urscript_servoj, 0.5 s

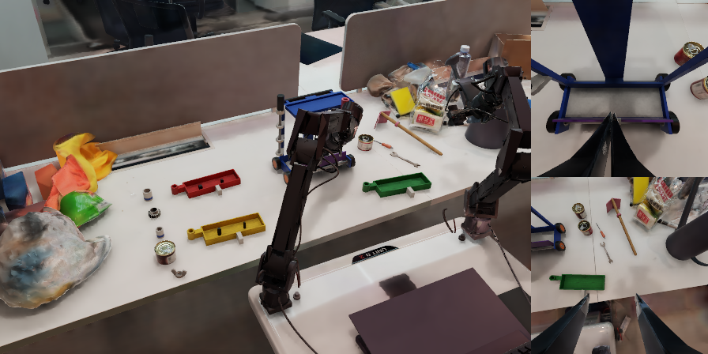R joints -32 52 64 -68 -16 -21, 214 -379 226, 57 -6 -82, -12 -99 -1, 61. L joints -50 127 103 -35 -33 -42, 423 -46 89, 67 1 -74, 3 -100 2, 0. Camera -663 619 930, 73 -32 -60, -40 -92 0
servoj([-0.5516, 0.9068, 1.1116, -1.1847, -0.2775, -0.3609]) # right
rq_move(77) # right
servoj([-0.8643, 2.2155, 1.8042, -0.6037, -0.5698, -0.7286]) # left
rq_move(255) # left

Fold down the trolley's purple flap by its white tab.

rq_move(76) # right
servoj([-0.9042, 2.1827, 1.6832, -0.5433, -0.5935, -0.7683]) # left
